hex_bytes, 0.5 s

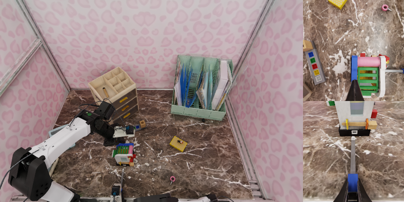R -158 893 164, 1 52 85, 100 3 -2, 16. L -148 752 362, 50 87 -2, -2 -1 -100, 0. Camera 912, -1 77 63, 100 1 0

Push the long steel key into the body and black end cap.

7FD8008017EC80F805FE0800800800800800800FFF
